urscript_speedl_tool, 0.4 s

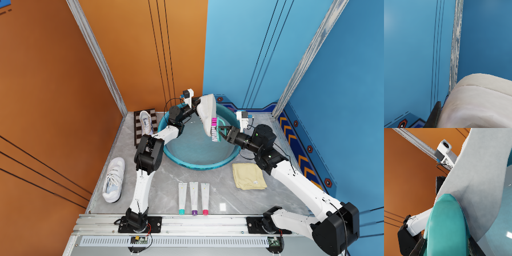R 120 543 441, -81 7 58, 38 81 44, 45. L 69 550 662, 82 -39 42, 43 -7 -90, 15. Camera 882, 0 77 64, 100 0 0

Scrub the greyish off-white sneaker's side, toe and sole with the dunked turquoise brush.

speedl(in_tool([0.113, 0.063, 0.052, 0.00, -0.07, 0.04]), a=5) # right
rq_move(164) # right
speedl(in_tool([0.002, -0.002, -0.001, 0.00, 0.00, 0.00]), a=5) # left
rq_move(255) # left
